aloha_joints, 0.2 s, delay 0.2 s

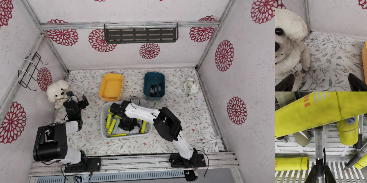R joints 58 125 100 -70 -7 50, 196 34 47, -15 -5 -99, 12 -99 3, 15. L joints 7 87 26 45 -9 -4, 395 383 130, 91 27 -30, 29 -96 1, 92. Camera -113 1 951, 55 -3 -83, -4 -100 1
[0.124, 1.524, 0.452, 0.792, -0.158, -0.065, 1.00, 1.015, 2.182, 1.740, -1.220, -0.114, 0.874, 0.16]

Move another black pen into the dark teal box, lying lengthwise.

[0.124, 1.524, 0.452, 0.792, -0.158, -0.065, 1.00, 0.990, 2.173, 1.926, -1.445, -0.188, 0.837, 0.00]
